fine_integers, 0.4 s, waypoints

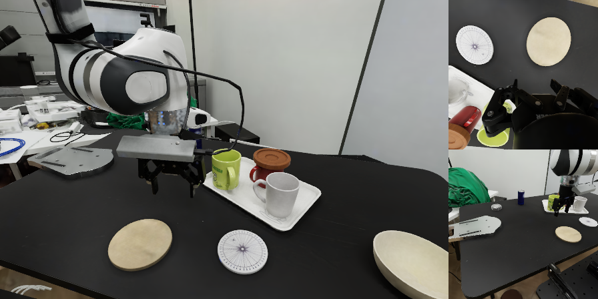R 429 -66 63, -1 0 -100, -9 100 0, 88. Camera 33 -261 392, 89 17 -43, 20 -98 3
42936,-6577,6294,1460,-31269,37,8796

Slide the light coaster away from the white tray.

39879,-3257,4034,969,-31386,60,8816
